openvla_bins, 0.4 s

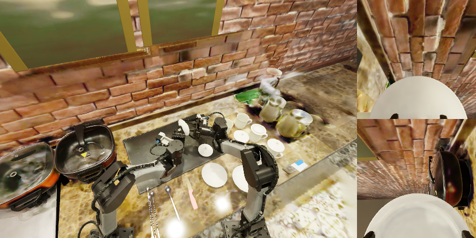R 41 41 859, -96 -22 19, -3 71 70, 72. L 7 58 838, 11 -71 70, 3 -70 -71, 35. Camera 900, 1 -69 -72

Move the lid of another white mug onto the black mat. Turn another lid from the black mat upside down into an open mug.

136 125 131 128 131 127 163 125 134 124 128 127 130 100
